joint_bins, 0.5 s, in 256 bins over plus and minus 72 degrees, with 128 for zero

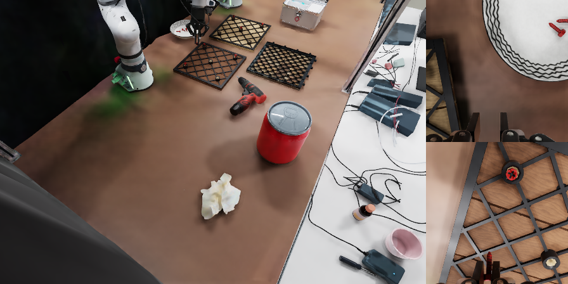R joints 62 0 10 -145 -14 127 -29, 145 -176 111, 9 -31 -95, 93 38 -3, 11. L joints -59 -7 -24 -151 -16 140 24, 40 116 120, -15 4 -99, -99 5 15, 22. Camera 852 -1149 859, -30 48 -83, 85 52 0

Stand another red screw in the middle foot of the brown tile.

126 176 120 181 115 77 150 0 113 136 128 127 77 156 205 65
